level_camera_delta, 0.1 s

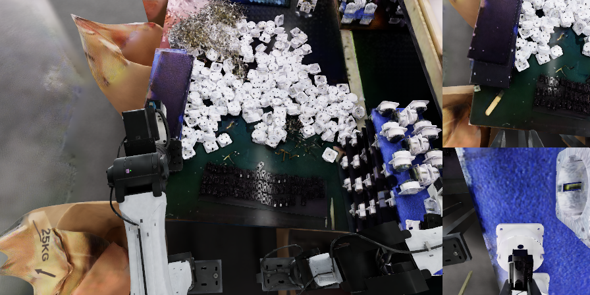R 471 681 98, 3 100 7, 99 -2 -16, 15. L -134 628 290, -1 83 55, 100 0 3, 22. Camera 982, 0 90 43, 100 0 0

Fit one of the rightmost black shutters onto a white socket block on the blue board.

R499505501499500503495 L500500500500500500501
